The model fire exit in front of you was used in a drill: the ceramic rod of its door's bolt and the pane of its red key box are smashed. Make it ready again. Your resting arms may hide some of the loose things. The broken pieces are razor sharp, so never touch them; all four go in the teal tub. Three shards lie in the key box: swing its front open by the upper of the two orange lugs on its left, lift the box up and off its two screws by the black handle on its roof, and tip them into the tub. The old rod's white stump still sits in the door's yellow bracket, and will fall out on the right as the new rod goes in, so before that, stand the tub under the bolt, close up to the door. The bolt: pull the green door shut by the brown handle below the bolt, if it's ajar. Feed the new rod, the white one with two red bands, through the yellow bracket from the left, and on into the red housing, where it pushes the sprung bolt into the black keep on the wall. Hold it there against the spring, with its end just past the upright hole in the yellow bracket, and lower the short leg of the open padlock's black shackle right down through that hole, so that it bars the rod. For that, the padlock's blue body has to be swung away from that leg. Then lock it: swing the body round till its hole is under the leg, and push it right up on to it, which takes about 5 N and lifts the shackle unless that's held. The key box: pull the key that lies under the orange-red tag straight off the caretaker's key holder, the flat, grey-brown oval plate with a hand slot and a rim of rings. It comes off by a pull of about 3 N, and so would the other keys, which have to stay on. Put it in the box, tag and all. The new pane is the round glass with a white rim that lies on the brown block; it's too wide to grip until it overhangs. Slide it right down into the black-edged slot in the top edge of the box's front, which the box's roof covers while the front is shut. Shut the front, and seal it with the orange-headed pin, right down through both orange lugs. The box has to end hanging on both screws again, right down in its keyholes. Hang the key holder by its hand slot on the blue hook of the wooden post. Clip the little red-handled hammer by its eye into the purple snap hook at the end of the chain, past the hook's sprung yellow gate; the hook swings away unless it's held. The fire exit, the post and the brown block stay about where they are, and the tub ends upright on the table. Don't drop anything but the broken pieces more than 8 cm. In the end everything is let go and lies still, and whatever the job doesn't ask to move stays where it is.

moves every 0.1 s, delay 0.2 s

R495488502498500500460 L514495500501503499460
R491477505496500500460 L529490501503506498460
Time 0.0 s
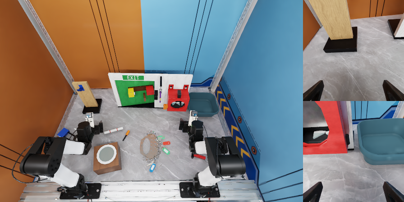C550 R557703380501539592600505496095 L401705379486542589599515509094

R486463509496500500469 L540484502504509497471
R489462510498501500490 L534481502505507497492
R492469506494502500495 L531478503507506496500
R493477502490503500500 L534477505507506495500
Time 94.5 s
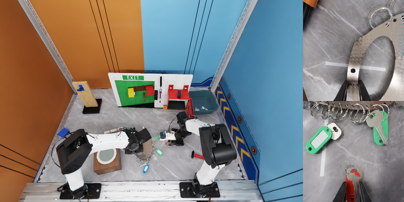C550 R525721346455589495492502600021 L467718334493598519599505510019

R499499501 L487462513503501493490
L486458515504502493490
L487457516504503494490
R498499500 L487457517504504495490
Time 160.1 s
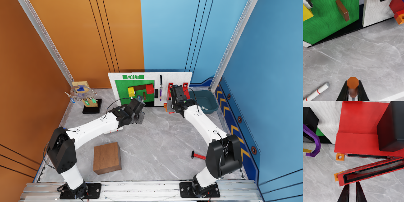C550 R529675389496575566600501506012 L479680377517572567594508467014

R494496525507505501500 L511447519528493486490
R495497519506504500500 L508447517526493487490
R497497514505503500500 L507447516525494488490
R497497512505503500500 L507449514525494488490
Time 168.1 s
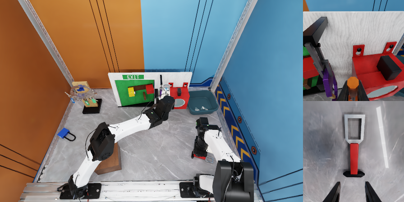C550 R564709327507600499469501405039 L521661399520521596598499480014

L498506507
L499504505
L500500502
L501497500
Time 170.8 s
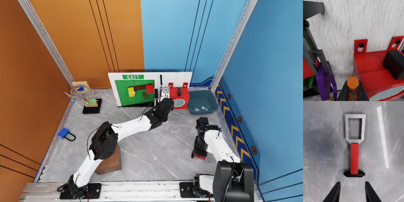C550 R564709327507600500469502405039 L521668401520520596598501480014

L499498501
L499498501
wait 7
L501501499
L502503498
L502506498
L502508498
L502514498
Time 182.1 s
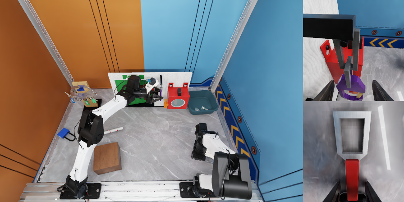C550 R565721326507600500469502405039 L514665402596524513513502401061

L504497502
L503496502
L502497501
L501497501
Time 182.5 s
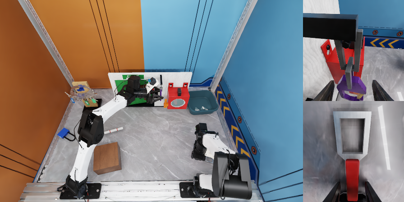C550 R565721326507600500469502405039 L515665402596524515515501401061

hold
hold
hold
hold
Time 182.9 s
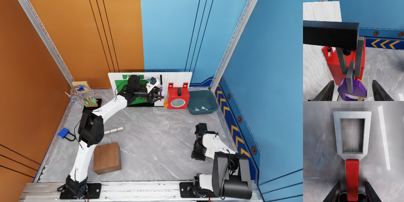C550 R565721326507600500469502405039 L515664402596523516516502401061

R500500500500500500461 L500500499500500500469
R500500500500500500461 L500500499500500500469
R500500501500501500483 L500500499500500500483
R500500502500501500486 L500501499500501500490
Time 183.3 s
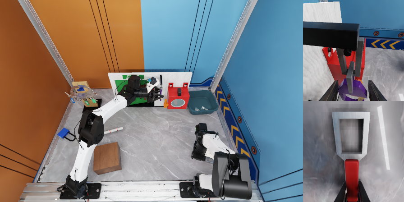C550 R565721326507600499469502405015 L515664402596523516516502401040

R500500502500501500486 L500501499500501500490
R500500502500500500486 L500501499500501500490
R500500502
R500500502
R500500502
R500500502
R500486502
R500473502
R494462507503495497490
R488456513506489494490
R481466514506484491490
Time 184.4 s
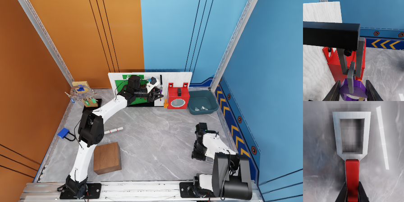C550 R565717327507600500469502405016 L515664402596523516516502401040

R479477514506482489490
R480484515507483487490
R481485519509483486490
R482483525511483487490
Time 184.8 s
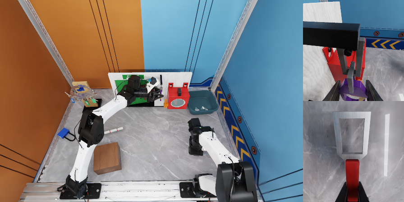C550 R556710331517598510496510401016 L515664402596523516516502401040

R482482529513483487490
R481482531514483487490
R479483532515481487490
R478482532515480487490
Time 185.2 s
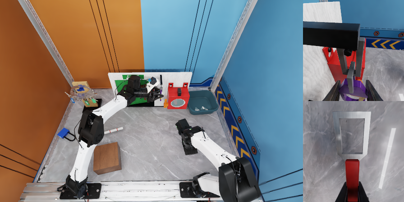C550 R550708335525594522518517403016 L515664402596523516516502401040

R478481533515480487490
R477480534515479487490
R476479535515479488490
R475479534515478488490
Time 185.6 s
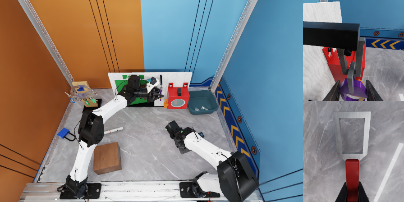C550 R543706341530588536542522412016 L515664402596523516516502401040

R474478535516478488490
R472477535516478488490
R472477535516478488490
R471477534516477488490
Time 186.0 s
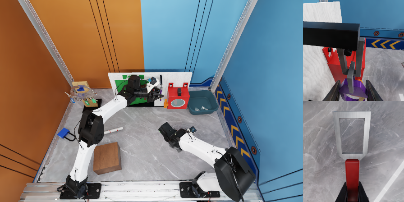C550 R538705346531582549561523424016 L515664402596523516516502401040

R470476534516477488490
R470476533516477488490
R470478532516477488490
R470479531516477488490
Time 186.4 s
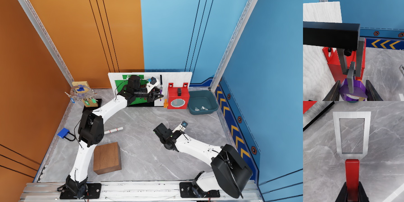C550 R530701353526573563580521443016 L515664402596523516516502401040

R470479530516477488490
R468478530516477488490
R467477530516477489490
R467475531516477489490
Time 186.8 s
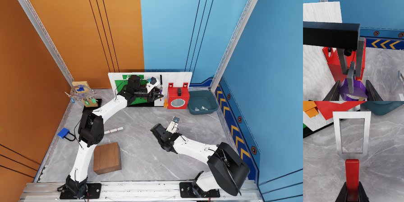C550 R523699360517563576594512468016 L515664402596523516516502401040

R467474531517477490490
R469474534516479492490
R472475535514482496490
R475476534512486499490
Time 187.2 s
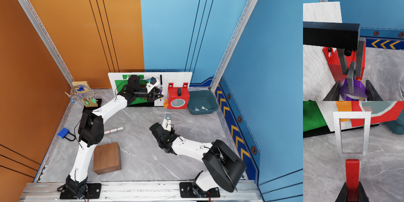C550 R517698366510554583599501488016 L515664402596523516516502401040

R478476528510489502490
R478475525509492505490
R479473525509494507490
R481472525509495508490
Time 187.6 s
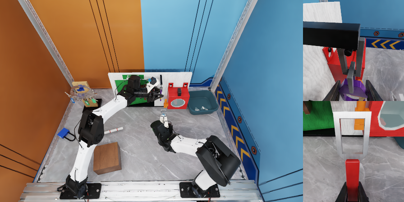C550 R515698372505552585600493498015 L515664402596523516516502401040

R482473524509496508490
R483474523508497509490
R482474523508497509490
R483474523508497509490
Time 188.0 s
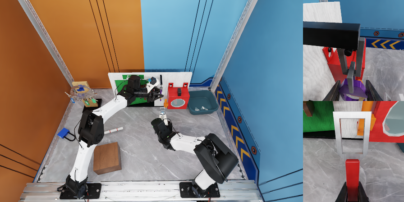C550 R515698375505552586600493499015 L515664402596523516516502401040

R483474519508497509490
R483475516508497509490
R483474514509497509490
R484474514509498509490
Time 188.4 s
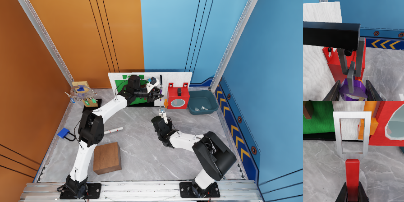C550 R515698377504552585600493499015 L515664402596523516516502401040

R484475514509498509490
R484475514508498509490
R486478512507498508490
R490484508506499506490
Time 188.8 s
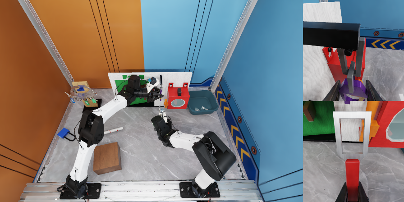C550 R513695379501549587600497500015 L515664402596523516516502401040

R495492504503499503490
R498497501
hold
hold
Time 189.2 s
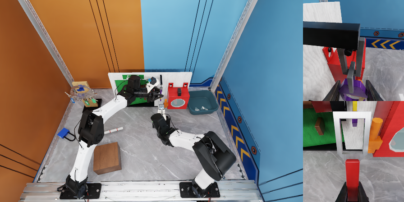C550 R511692381499545589600501501015 L515664402596523516516502401040

hold
R502500502
R503499504
R503499506
R503499508
R502501509
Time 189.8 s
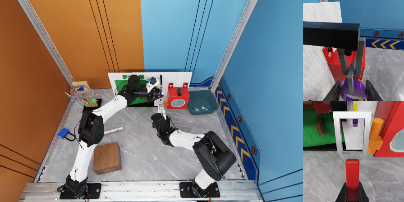C550 R511691382498545589600501501015 L515664402596523516516502401040

R501502509
R501502509
R500501509
R501501509
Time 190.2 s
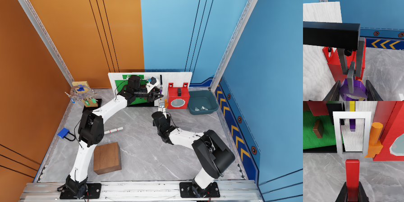C550 R511691384498546589600501501015 L515664402596523516516502401040

R501500509
R501501511
R500500512
R500500513
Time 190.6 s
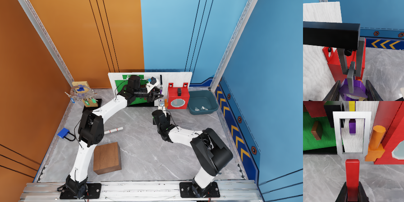C550 R511691387499546589600501501015 L515664402596523516516502401040

R501500513
R501499510
R501499507
R501502505
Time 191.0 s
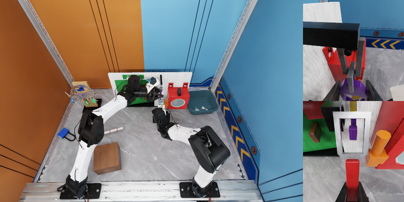C550 R511692390498546589600501501015 L515664402596523516516503401040

R501505506503500500490
R501508507505500500490
R501509507506500500490
R503510506508500500490
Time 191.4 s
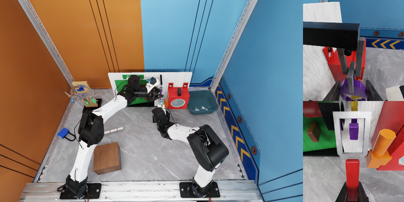C550 R511693391498545589600501502015 L515664402596523516516503401040

R504508506510501500490
R505509505510501500490
R506509505510502499490
R507507505510502499490
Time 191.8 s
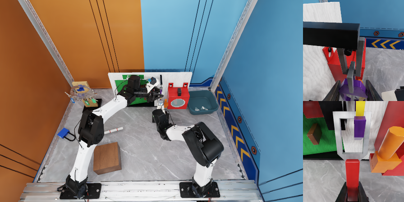C550 R510696394496539592600502503015 L515664402596523516516503401040

R508505505511503499490
R508504504510502499490
R508502501507503499490
R508501499504502498490
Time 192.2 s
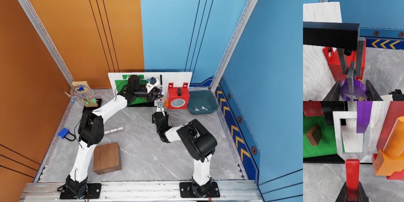C550 R509699396496529596600502504015 L515664402596523516516502401040

R508501497502502498490
R508504497501502498490
R508506496500502498490
R508508496499502498490
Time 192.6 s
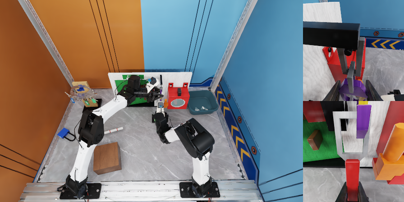C550 R509697397496526597600502504015 L515664402596523516516502401040

R508508496499502498490
R506506498
R503503499
hold
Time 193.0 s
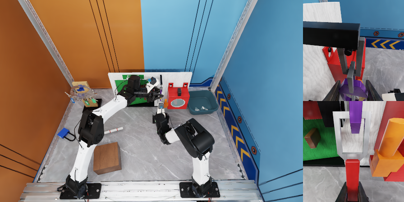C550 R511699396498526596600501502015 L515664402596523516516502401040

hold
hold
hold
hold
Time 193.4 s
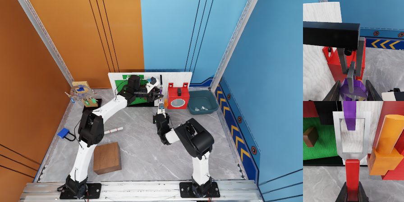C550 R512699396498526597600500502015 L515664402596523516516502401040

R499500500499500500521 L500500500500499500522
R499500500499500500521 L500500500500499500522
R499500500499500500518 L500500503500498501516
L499500509501495501500
L498499511502494501500
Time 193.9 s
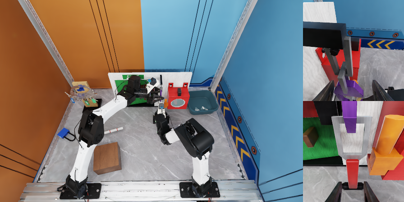C550 R512699396498526597600500502035 L516665399597523510510499401061

L498497511503494501500
L498497510503494501500
L498496508502495500500
R498496489 L486493505502497500500
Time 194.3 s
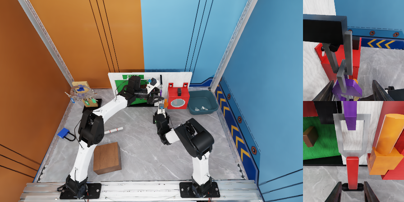C550 R512699396498527596600500502035 L515665401596524513514500401061

R497492479 L474490502
R498488467 L462487497502499499500
R498484460 L452477494503499498500
R500484464 L452472491502499498500
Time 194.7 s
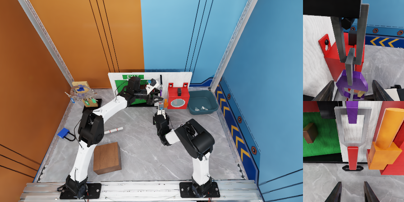C550 R511699391498528596600499502035 L512668402595526515516499401061

R490486484503498502500 L455475487501495498500
R479489502503496501500 L458481482499492498500
R476492510503495501500 L466484482499491498500
R469490521504493501500 L468484489499488497500
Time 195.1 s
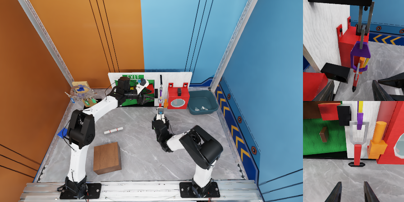C550 R509694384496525597600500504035 L496668400594529520523496403061

R467493526504492500500 L468485493499485497500
R465495529504490499500 L467489493497484497500
R464494531505489500500 L466489494497482497500
R464493532505489500500 L465488495497481497500
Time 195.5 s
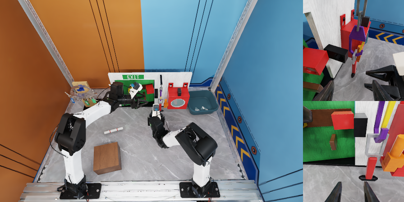C550 R498691392491522597600501509035 L486671395589532532536490407061

R467491531506490500500 L466488495498482498500
R474494534505492500500 L462490495497480498500
R480499535504494500500 L458493494496478498500
R487501527502495500500 L466493495497482498500
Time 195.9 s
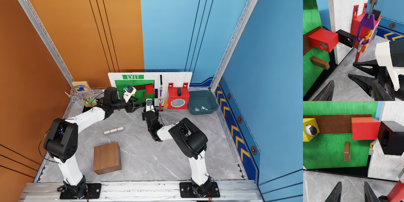C550 R490690401485518597599500516035 L478673393583535543550486415061

R493503515501496500500 L465493496496481498500
R495503504500496499500 L463495495496479498500
R494502501500496499500 L468496495496483498500
R494502501500496499500 L464497494496481498500
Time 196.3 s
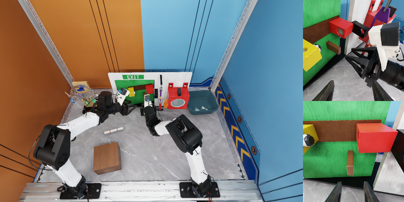C550 R488690408483516597599501517035 L467676390573540555565481427061

R495502501500497499500 L461499494495480498500
R495502501500497499500 L466501492495483498500
R496502501 L464501492494481498500
R497502501 L461503491493479498500
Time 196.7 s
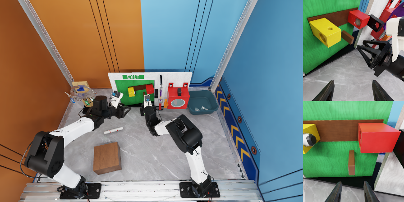C550 R488690408482516597598501518035 L457678387562545564577478440061

R499501501 L467504491494483499500
L463506490493481499500
L460508490492479499500
L466508490493482499500
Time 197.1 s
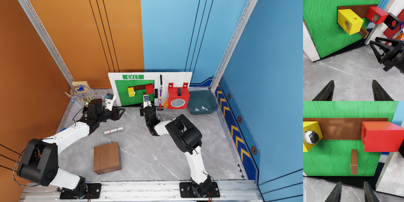C550 R487691408480517597598500520035 L448680385551548571586476455061

L462509489492481499500
L460510488492479499500
L465510488493482499500
L463511487492481500500
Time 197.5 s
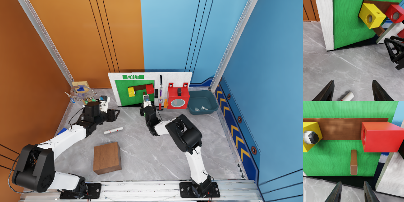C550 R487691408480517597598500520035 L438683383538554575593474473061

L460512486492479500500
L466510487493482499500
L462512485492481499500
L460513485491479499500
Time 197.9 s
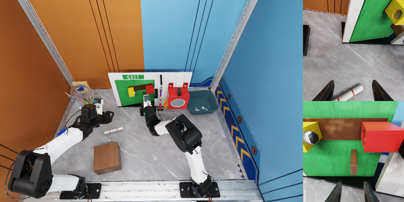C550 R487691408480517597598500520035 L428687380523560576596474491061

L466511487493482500500
L464513485492481500500
L461515483491479500500
L465512484493482500500
